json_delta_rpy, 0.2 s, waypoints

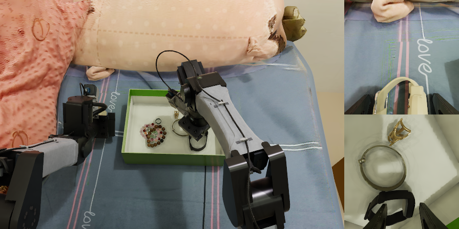R 472 -76 36, 15 -7 -99, 75 -64 16, 47. L 499 232 16, 73 7 -68, 5 -100 -5, 84. Camera 55 -28 794, 52 4 -86, 7 -100 0

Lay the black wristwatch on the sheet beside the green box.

{"right": {"position": {"x": 0.6, "y": -10.6, "z": -20.2}, "rotation": {"roll": 0.1, "pitch": -0.2, "yaw": -0.6}, "grip": 0.50}, "left": {"position": {"x": 5.0, "y": -3.5, "z": 62.5}, "rotation": {"roll": -0.3, "pitch": -0.8, "yaw": 0.0}, "grip": 0.93}}
